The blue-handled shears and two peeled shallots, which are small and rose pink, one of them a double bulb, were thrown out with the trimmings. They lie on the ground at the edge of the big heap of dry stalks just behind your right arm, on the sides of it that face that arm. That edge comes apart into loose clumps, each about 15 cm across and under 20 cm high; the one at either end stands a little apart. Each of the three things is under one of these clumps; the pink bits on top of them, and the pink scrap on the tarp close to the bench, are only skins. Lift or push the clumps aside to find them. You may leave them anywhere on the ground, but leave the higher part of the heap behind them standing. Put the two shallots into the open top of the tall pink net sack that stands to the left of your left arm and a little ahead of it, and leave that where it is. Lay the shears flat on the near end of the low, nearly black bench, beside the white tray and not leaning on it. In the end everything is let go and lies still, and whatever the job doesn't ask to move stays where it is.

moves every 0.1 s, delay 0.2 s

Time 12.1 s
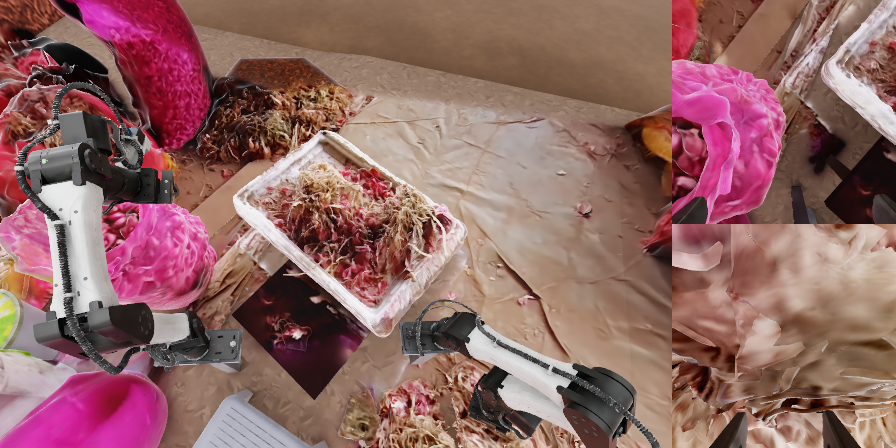C560 R601769247516592465583468454043 L398651357500589545600499501094

R501499498
R501499498
R501499498
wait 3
R506495507499500503500
R512491515498500506500
R519487526498499510500
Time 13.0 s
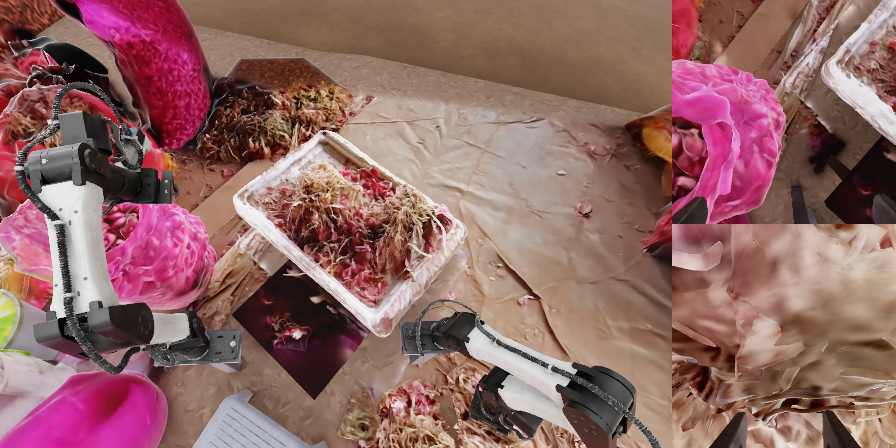C560 R601768246516592464582467453043 L398651357500589545600499501094

R518486535500500513500
R517487538500502514500
R513488537500505516500
R509492538499506518500
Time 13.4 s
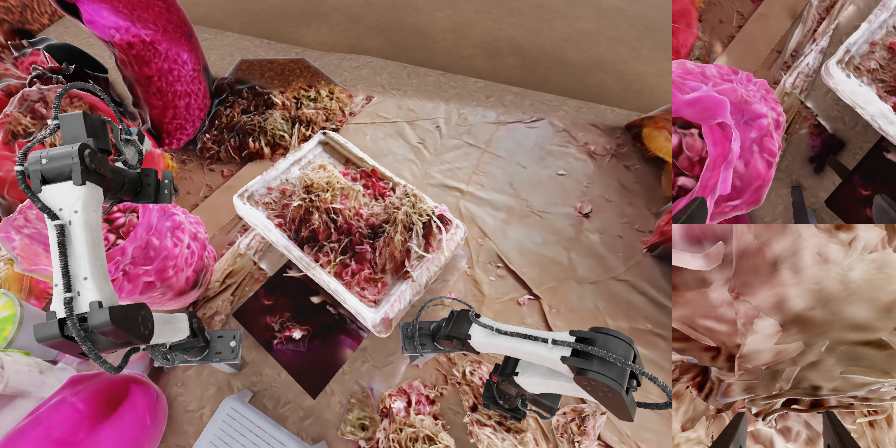C560 R609763254512591461587471459043 L398651357500589545600499501094

R503494538497507519500
R497498540497506515500
R493500541497506510500
R484506541497506508500
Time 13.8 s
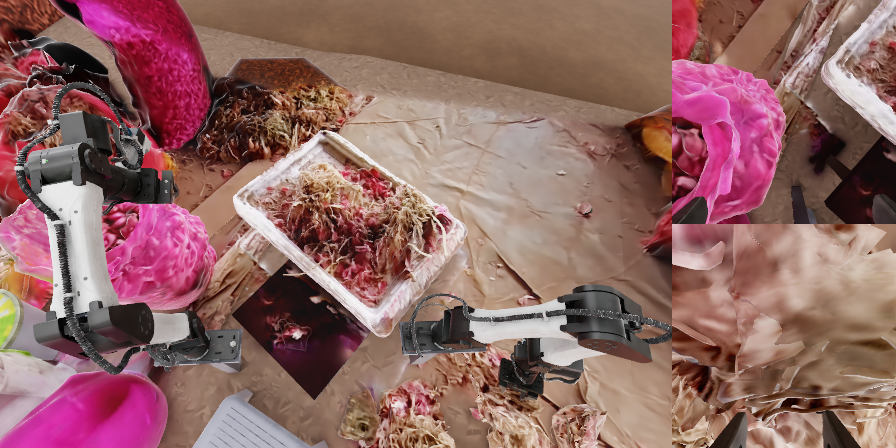C560 R621760269504591460589479461043 L398651357500589545600499501094

R482511540496506507500
R485515539495506506500
R485518537495506505500
R485518536495506504500
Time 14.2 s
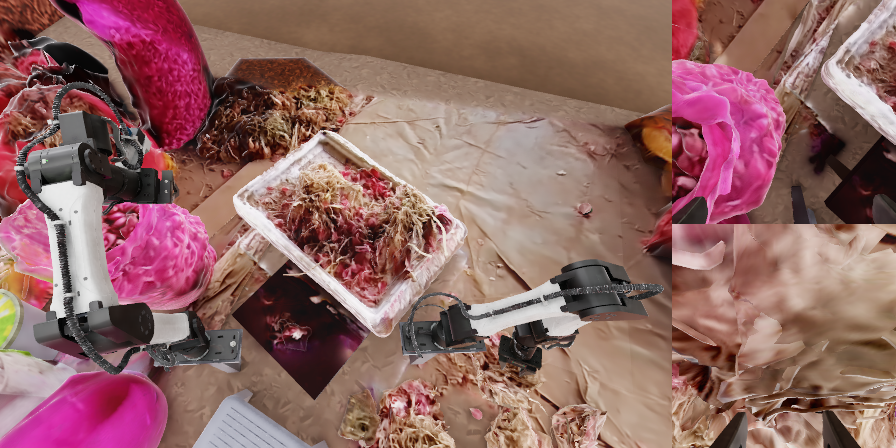C560 R622762284504591459589478460043 L398651357500589545600499501094

R484517534494506504500
R484517534494505504500
R484517533493505504500
R483518532493505504500
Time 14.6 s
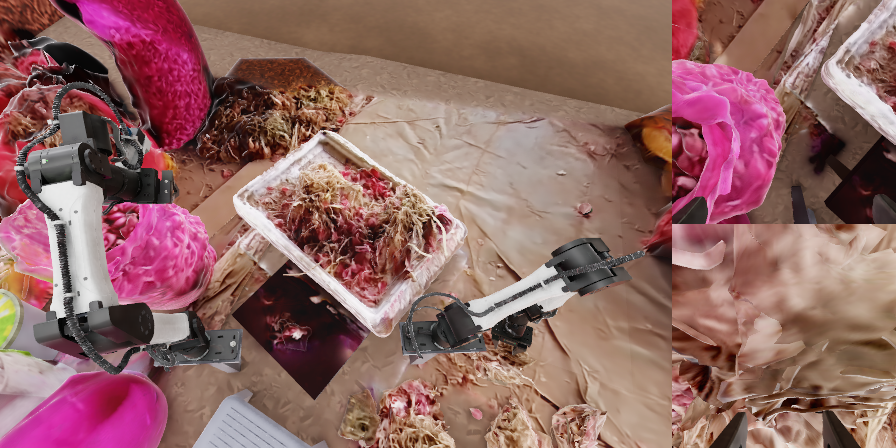C560 R623766297507591459587475459043 L398651357500589545600499501094

R482519530492504505500
R482522526492504506500
R482523520492504507500
R480519509492504508500
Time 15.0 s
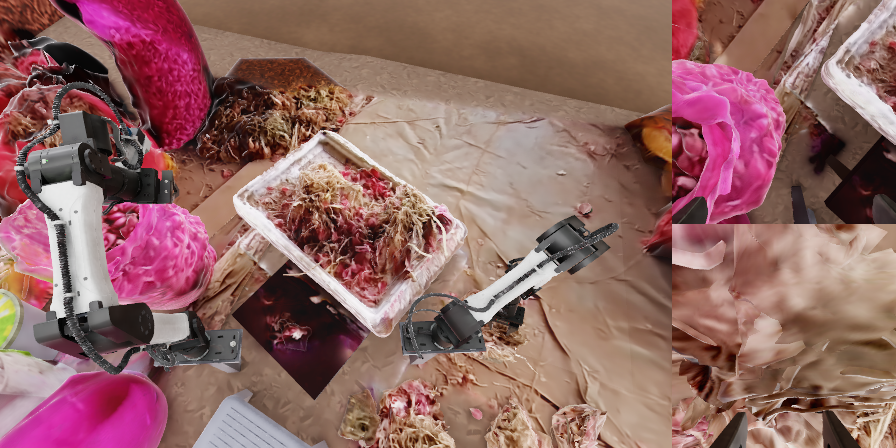C560 R625772314512590458585469458043 L398651357500589545600499501094

R478518502492503509500
R477518499492502510500
R478519498492501510500
R478515496493500510500
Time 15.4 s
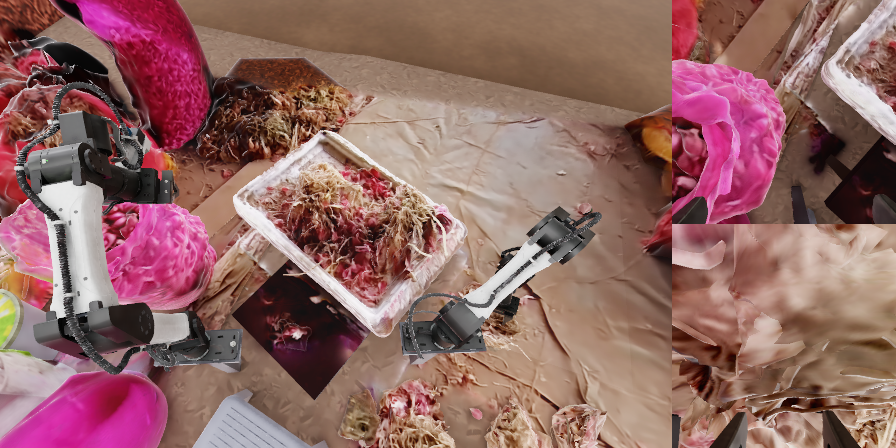C560 R626777320512590458584468456043 L398651357500589545600499501094

R478513494493500510500
R478512493493500510500
R478514493493500510500
R478514493493499510500
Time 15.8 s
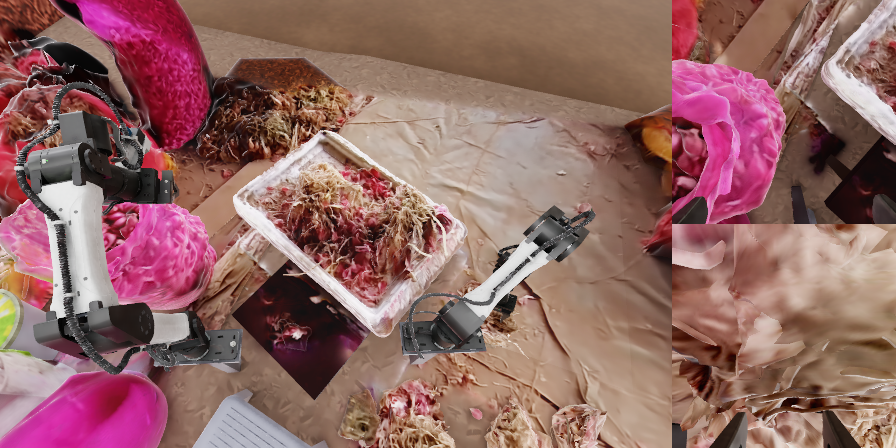C560 R627780323512590457583467455043 L398651357500589545600499501094

R477513492493499510500
R478513493493499510500
R478512492493499510500
R478511492494499510500
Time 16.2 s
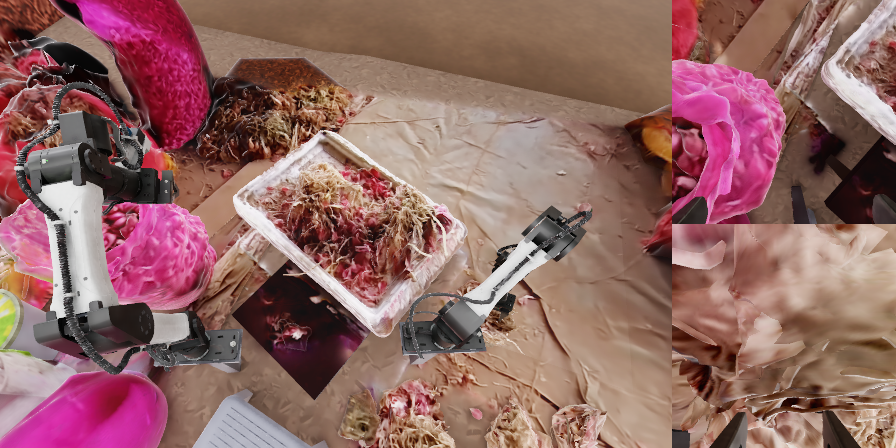C560 R627783324511589457583468455043 L398651357500589545600499501094

R478509491494499509500
R478509491495499509540
R478509491495499509540
R478509491495499509525
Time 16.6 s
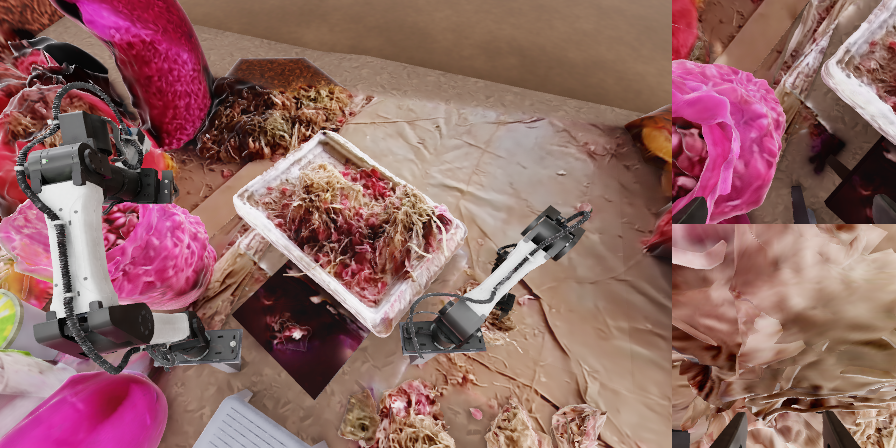C560 R627783324511589456583468455061 L398651357500589545600499501094

R479507491495500509505
R485503493496500507500
R492499496497500504500
R497499498
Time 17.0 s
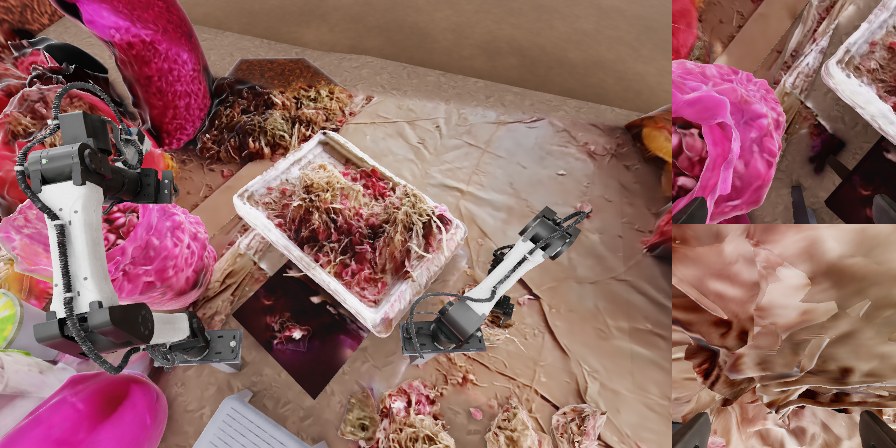C560 R623785323506588453585471457086 L398651357500589545600499501094

R498499498
hold
hold
hold
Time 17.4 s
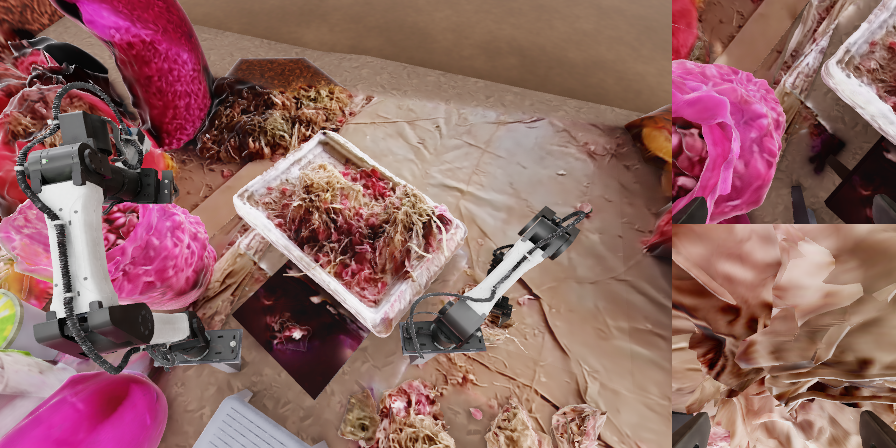C560 R622785322504587452586472457086 L398651357500589545600499501094

hold
R501489498
R501479496
R502458489
R508439487
R517444479506497495500
R522459471509494492500
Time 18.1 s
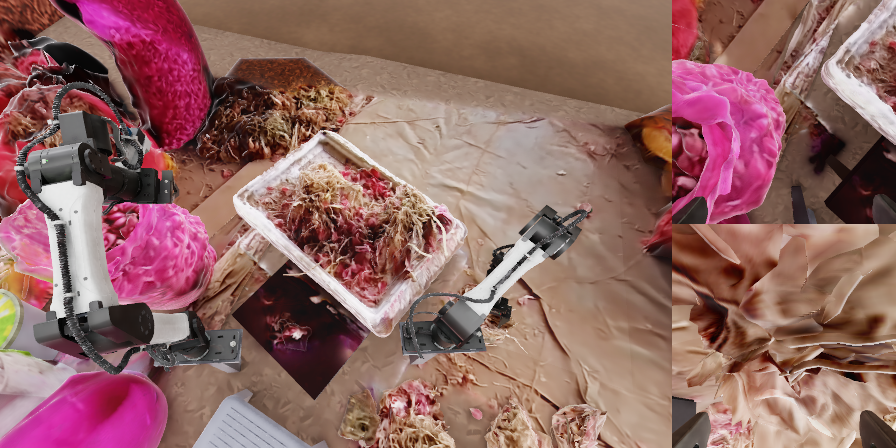C560 R619777319502587450587474458086 L398651357500589545600499501094

R521478462510491492500
R523489461510488491500
R532493466511486488500
R542491471513485483500
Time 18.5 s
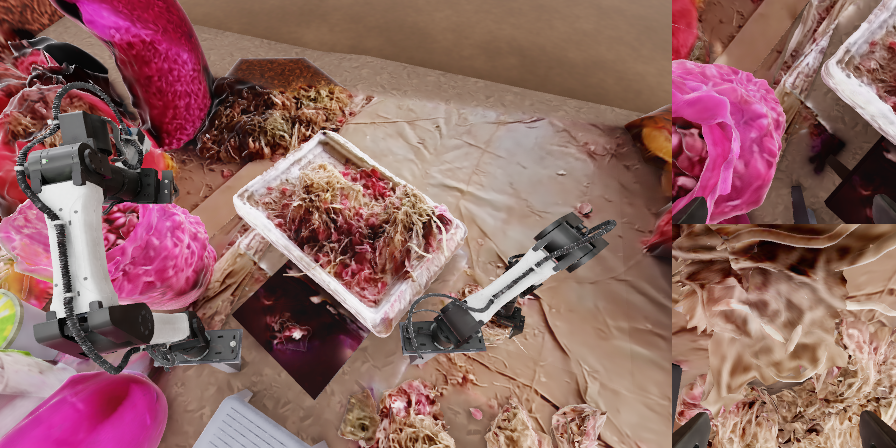C560 R618768305501590456587478456086 L398651357500589545600499501094

R546490472514484482500
R546489471514484482500
R545488470514483482500
R545487469513483481500
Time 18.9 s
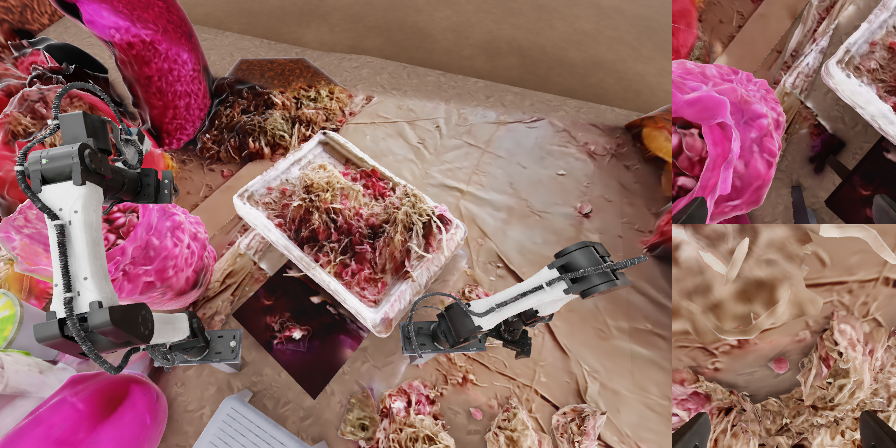C560 R621768291508594466589478459086 L398651357500589545600499501094

R544486467512482481500
R541486465511482481500
R538485463510482481500
R535485461508482481500
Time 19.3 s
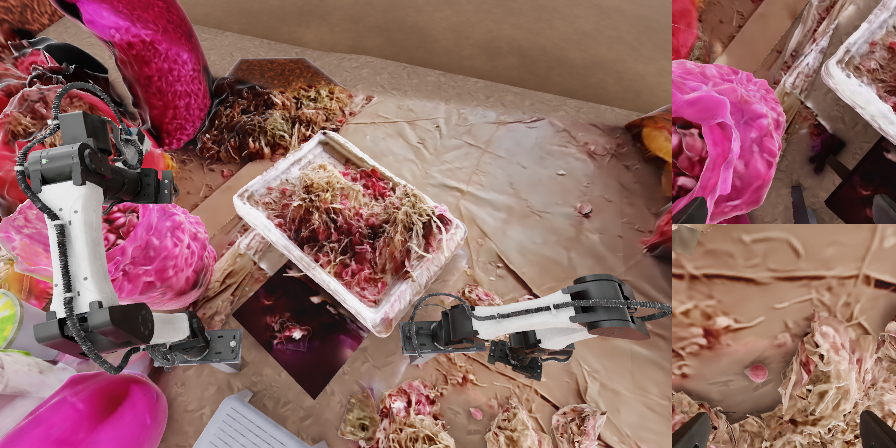C560 R624768279515597480590478461086 L398651357500589545600499501094

R534486459504484482500
R534486456500486482500
R528489454497489484505
R520492456496490487505
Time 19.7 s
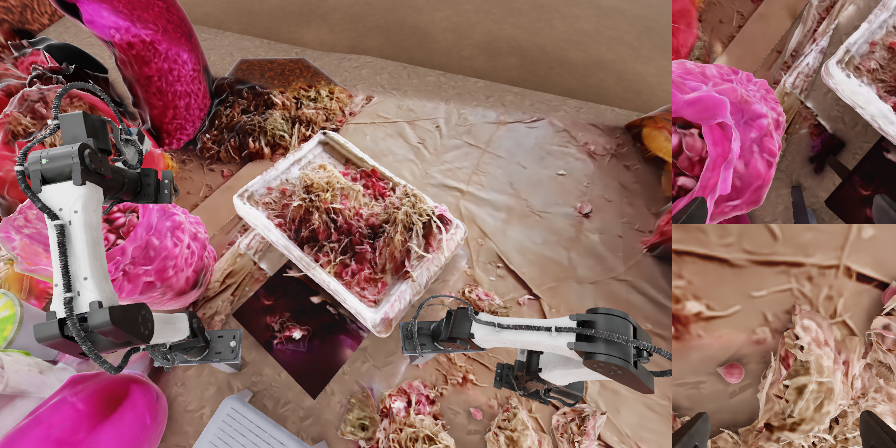C560 R627768267523597490590475465086 L398651357500589545600499501094

R516494468496492489500
R514495472496492490500
R513495475497493491500
R513495472496495491500
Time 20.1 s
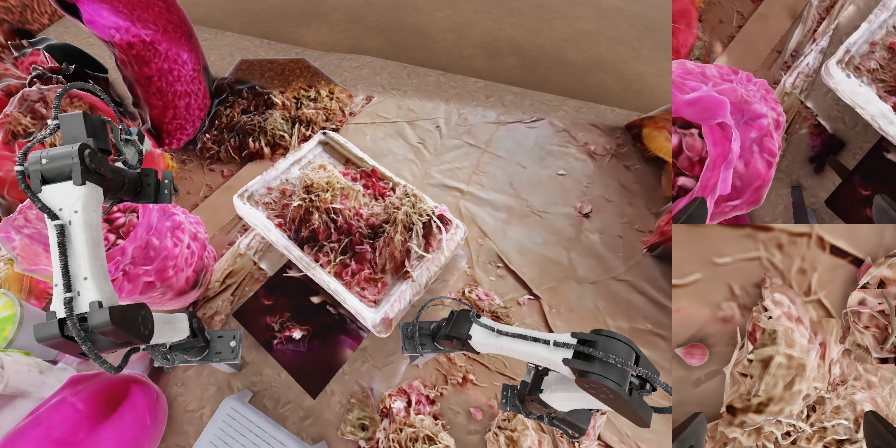C560 R628767256529595491590469469090 L398651357500589545600499501094

R512495473496496491500
R511495480496496492500
R510495483497496493500
R511494483497496493500
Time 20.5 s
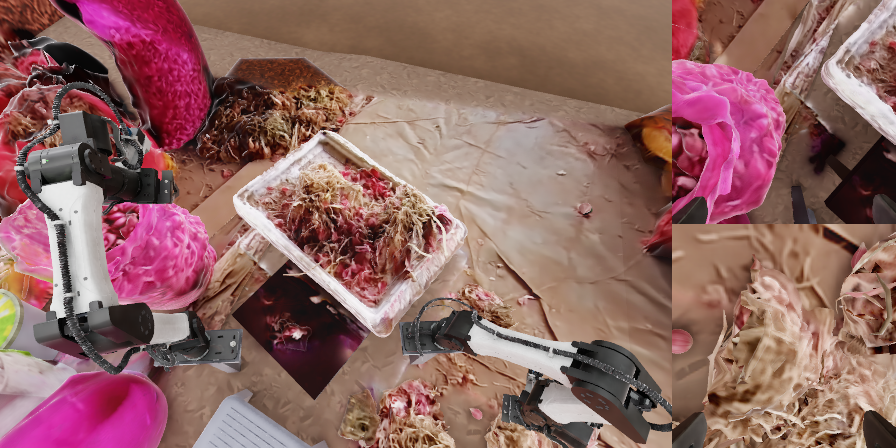C560 R628768250532594490589467470090 L398651357500589545600499501094

R512494482497497492500
R510495483497497493500
R508496484497497494500
R509495485497497494500
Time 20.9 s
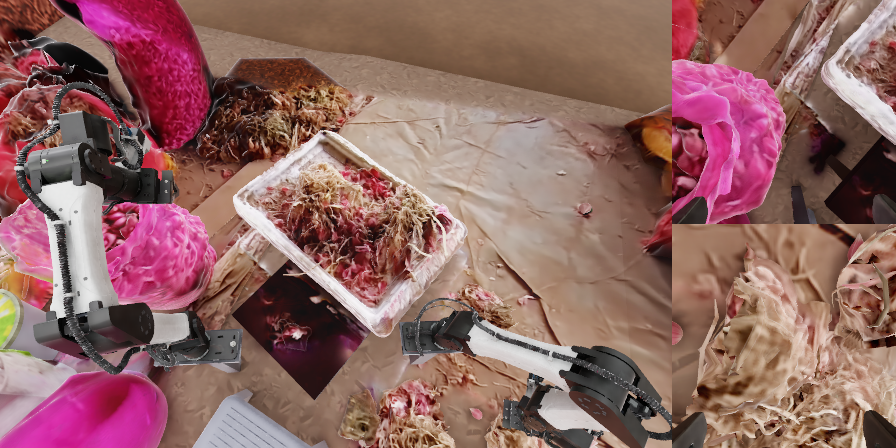C560 R629768247534594490589465471090 L398651357500589545600499501094

R509494488497497494500
R509495491498498494500
R509495492498498494500
R509495492498498495500
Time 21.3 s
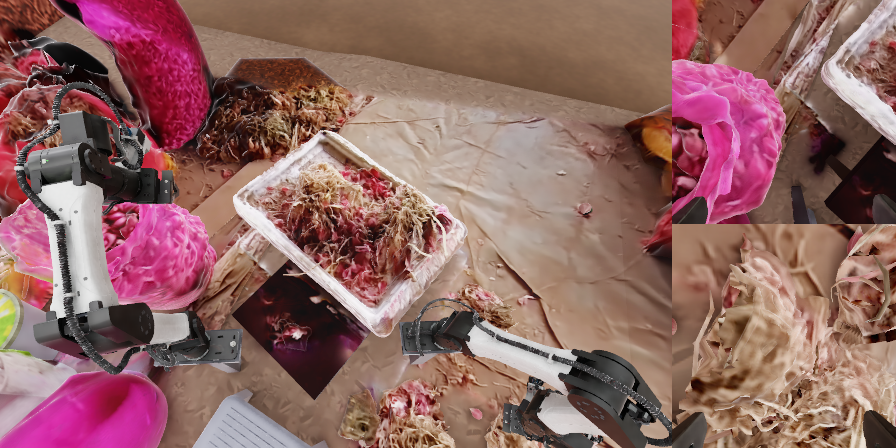C560 R629768245534593490589464472090 L398651357500589545600499501094

R509494492498498495500
R509494492497498495500
R507495494498499496500
R505496495498499497500
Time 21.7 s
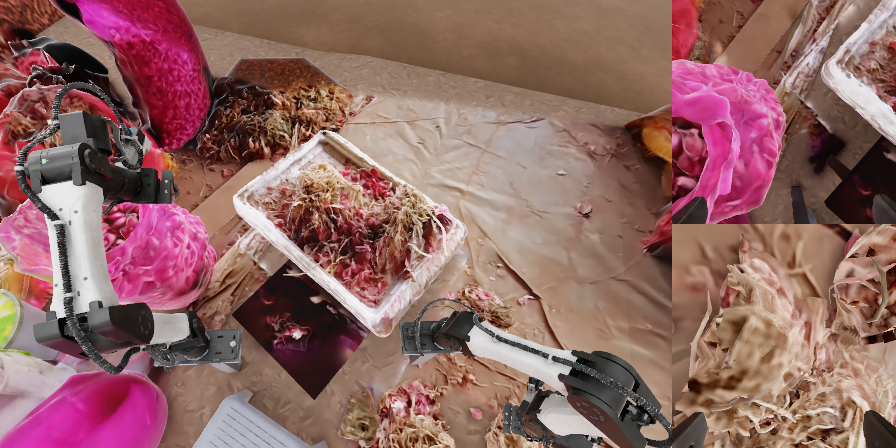C560 R629768244536593490589463473090 L398651357500589545600499501094

R505497495498500497500
R504497496
R503498497
hold
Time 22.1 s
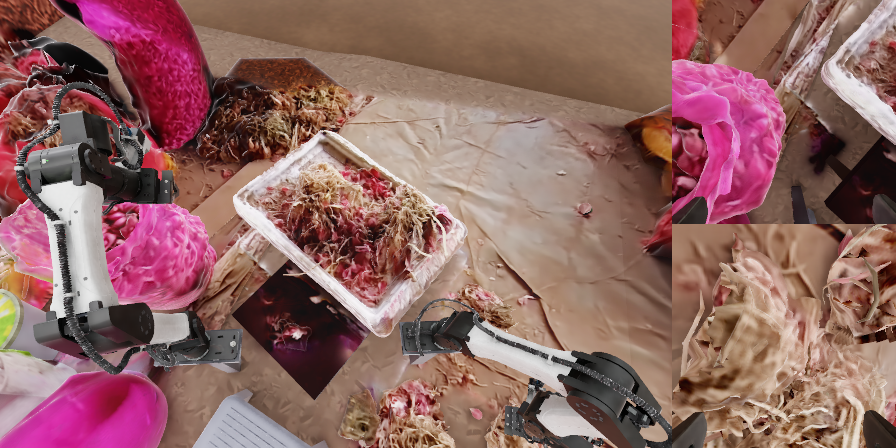C560 R630767244538592490588461474090 L398651357500589545600499501094

hold
hold
hold
hold
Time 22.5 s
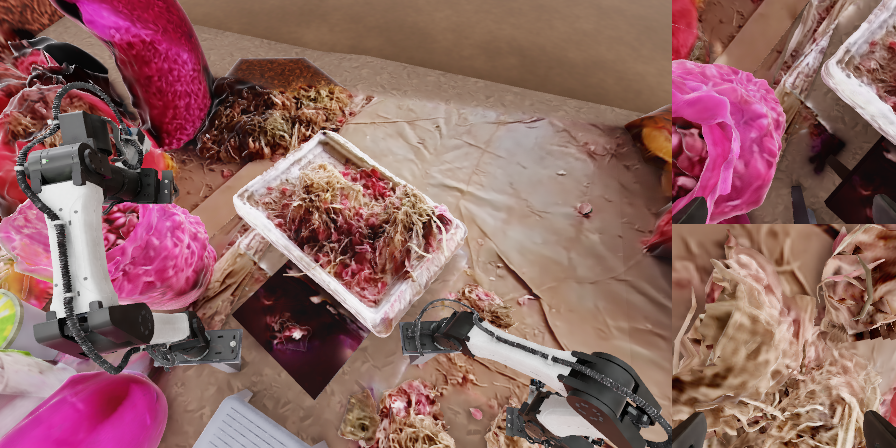C560 R631767243539591489588459474090 L398651357500589545600499501094

R497502502502507497500
R494505504504515493500
R491508506506521490500
R490512508508525489500
R494510505508526487500
R498507501507527485500
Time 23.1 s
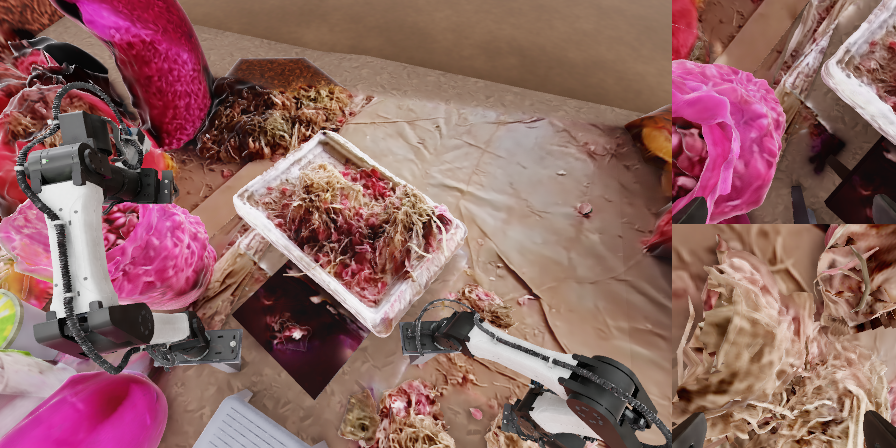C560 R629768244543590487582456463090 L398651357500589545600499501094

R497516497507525487500
R494526496507523489500
R498534493505516493500
R505535489503510495500
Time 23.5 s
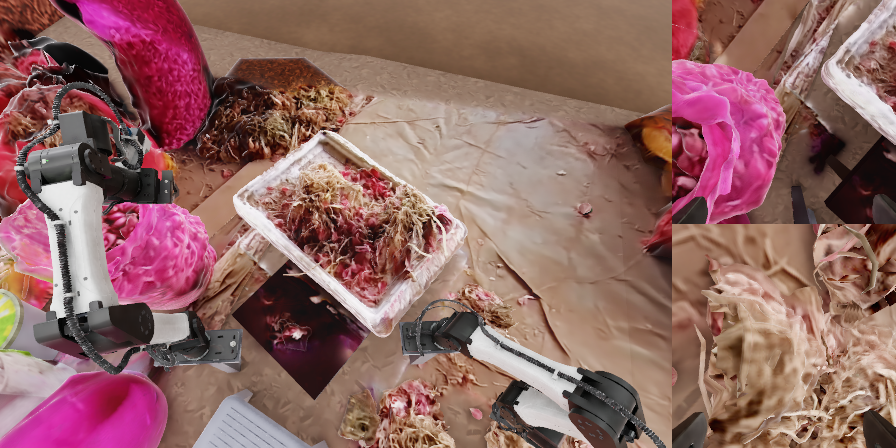C560 R625776246547587483564453439090 L398651357500589545600499501094

R514527486500505496500
R514523489499503496500
R508516496500503498500
R504513502
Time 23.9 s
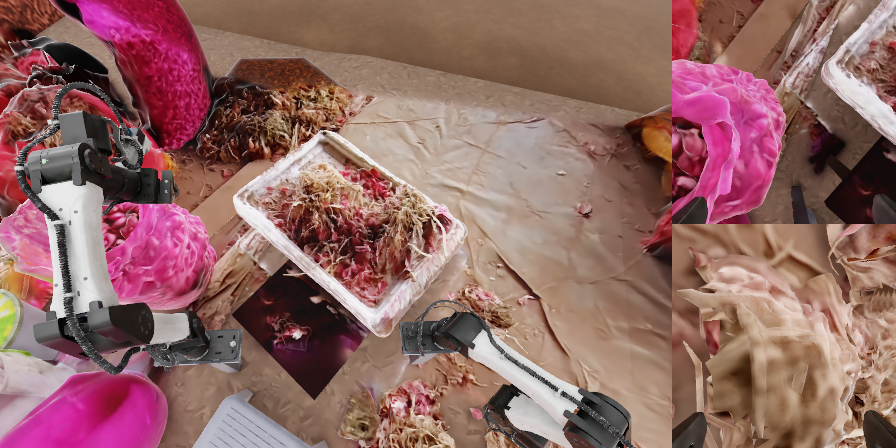C560 R627786242549585481558452434090 L398651357500589545600499501094

R502507503
R501504502
R501503503501501500495
R500503503501501500495
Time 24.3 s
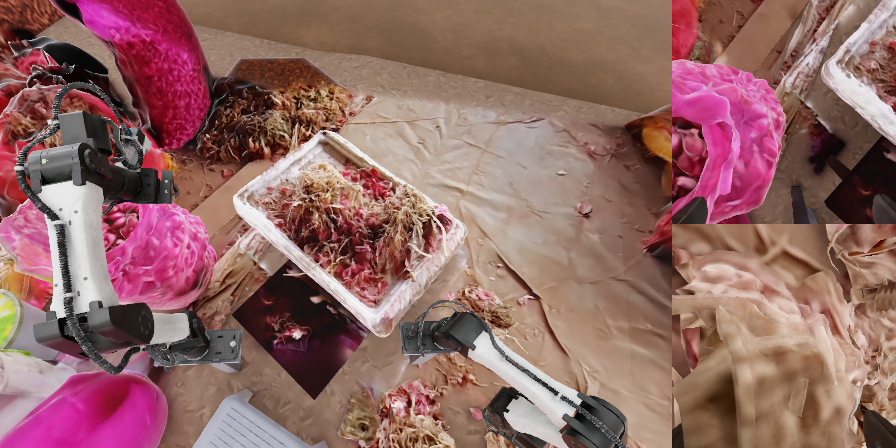C560 R628789242549585481557452433090 L398651357500589545600499501094

R500503503501501500490
R500503504501501500490
R500502503501500500490
R500502503501500500490
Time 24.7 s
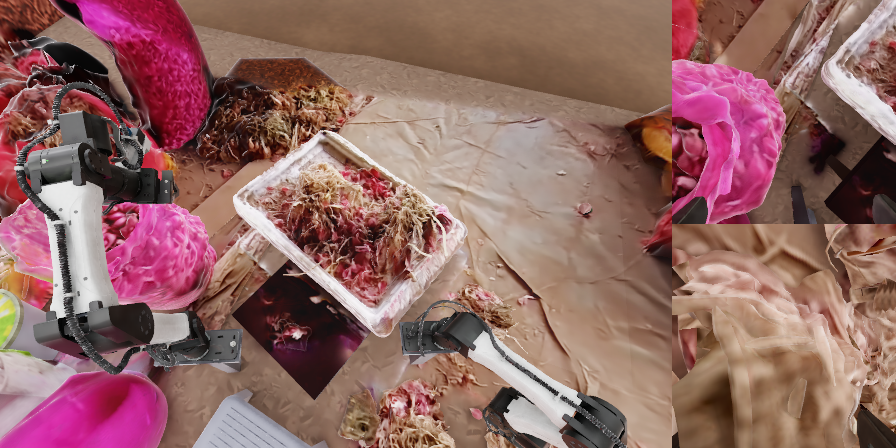C560 R628789242549585480556452433082 L398651357500589545600499501094

R500502503500500500490
R500502504500500500490
R500501503500499501495
R500501503501499501495
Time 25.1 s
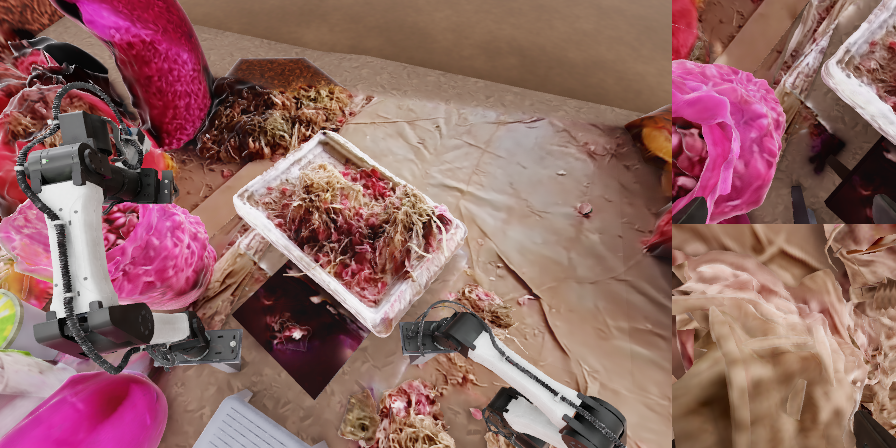C560 R628789241549585480555452432079 L398651357500589545600499501094

R499490505501499500495
R498479508501499500505
R499463511
R500447510
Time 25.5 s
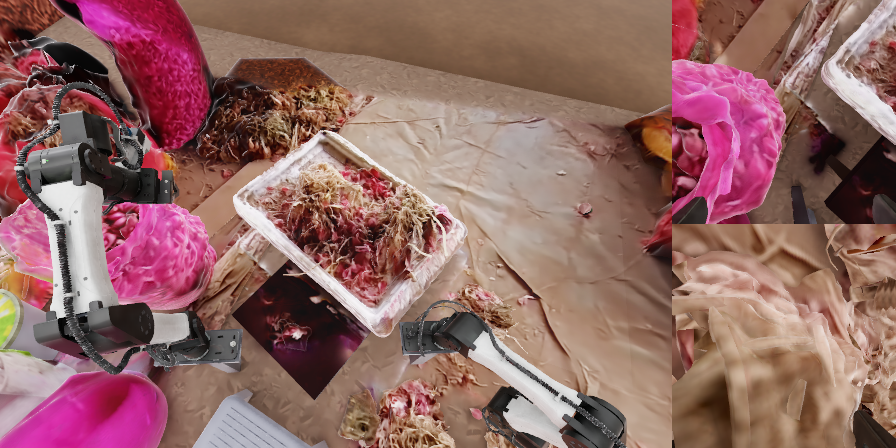C560 R627789243549585481556452432078 L398651357500589545600499501094

R506453496497501497500
R509468487496502496500
R505486488497502498500
R502492491
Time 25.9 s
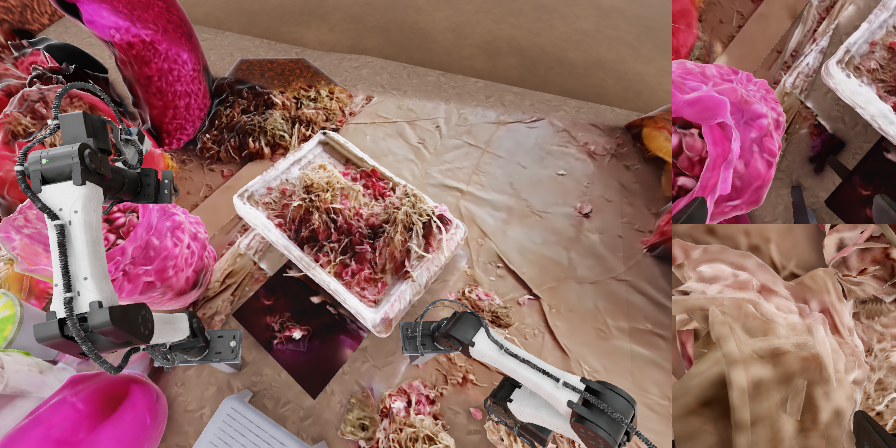C560 R626779248549586483558454432078 L398651357500589545600499501094

R502492490
R503491490497501499500
R503491490497501499500
R504491491497501499500
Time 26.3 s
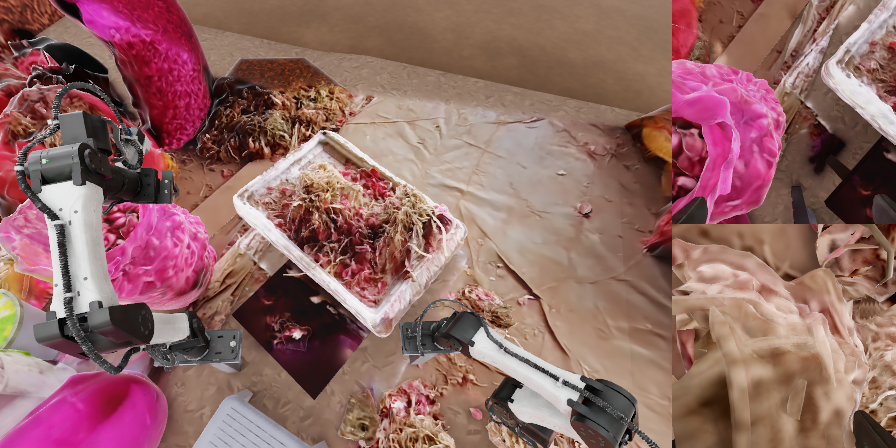C560 R627778248548586483557454432078 L398651357500589545600499501094

R503494493
R500498496
R498501499
R498501499
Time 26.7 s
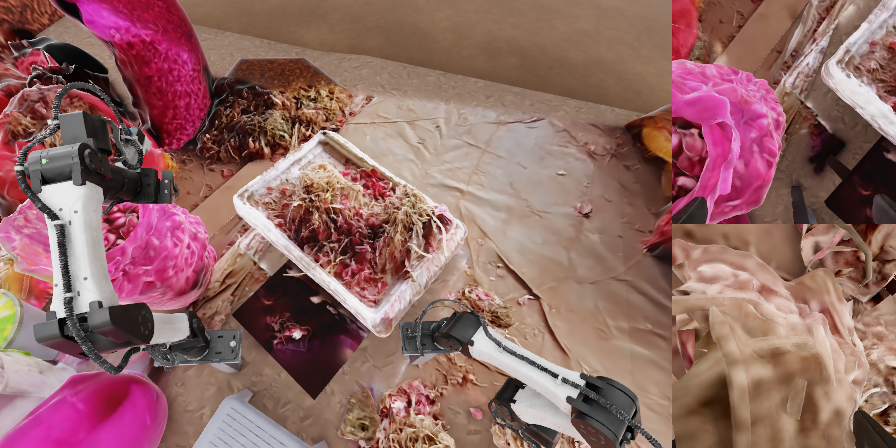C560 R628776246550585481556452433078 L398651357500589545600499501094

hold
hold
hold
hold
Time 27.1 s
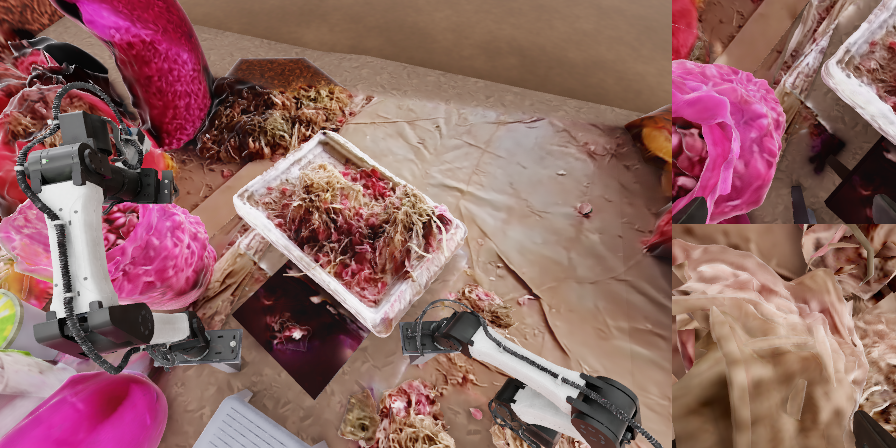C560 R628776246549585481556452433078 L398651357500589545600499501094

R502495509500499500500
R505491519
R509485530500497500500
R514480537500496499500
R518478536499497498500
R519477533498499497500
R520480532498500497500
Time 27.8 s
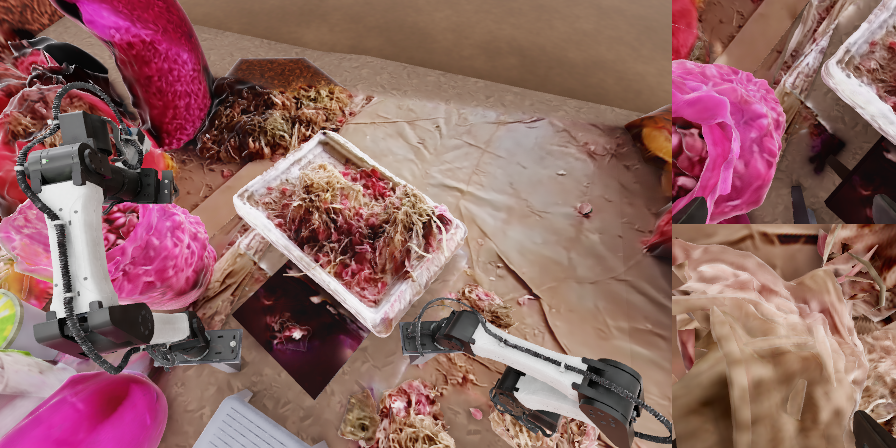C560 R629772257547587485561455435078 L398651357500589545600499501094

R519482532499501497500
R520485533499501498500
R520488533
R520492534500502500500
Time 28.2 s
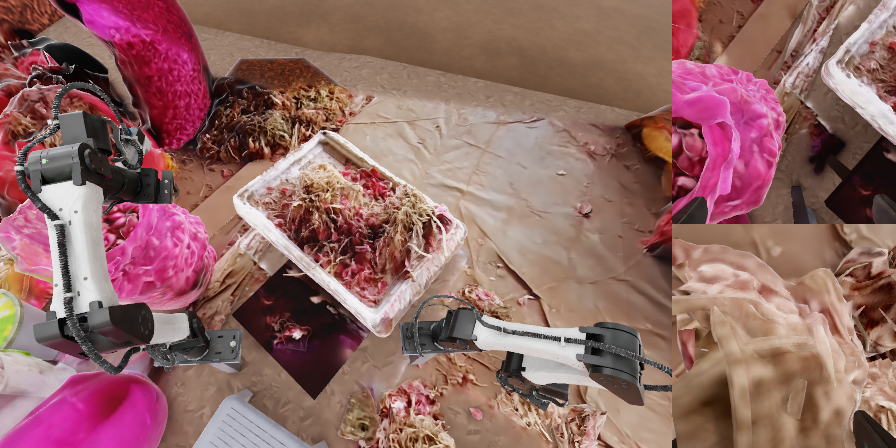C560 R636766271550586487564453440078 L398651357500589545600499501094

R518496534500502501500
R521499532
R526500530499503500500
R530501529499503499500
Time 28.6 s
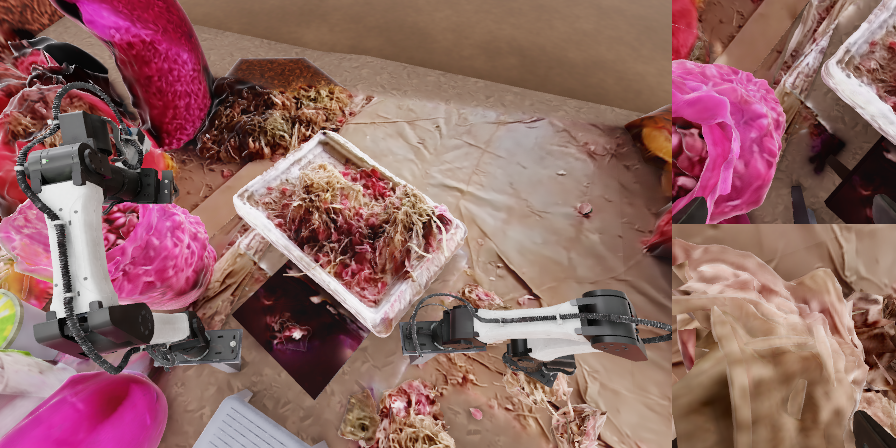C560 R640764283550586489567454442078 L398651357500589545600499501094

R530504528499503499500
R529508526499502500500
R528513526
R524520525499502502500
